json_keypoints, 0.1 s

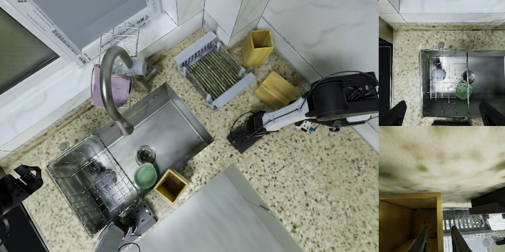R -16 -477 56, 68 15 -71, -19 98 3, 31. L 270 357 317, 45 1 -89, 0 -100 -1, 95. Camera 39 -16 822, 16 -12 -98, -61 -79 0
{"right": {"points": [-98.5, -495.3, 141.9, -11.5, -501.9, 55.7, -21.1, -451.7, 57.3]}, "left": {"points": [215.6, 356.3, 424.2, 270.3, 300.0, 316.9, 270.0, 414.6, 317.8]}}

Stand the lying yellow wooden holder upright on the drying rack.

{"right": {"points": [-96.0, -496.8, 142.4, -10.9, -504.8, 54.3, -21.0, -454.9, 54.8]}}
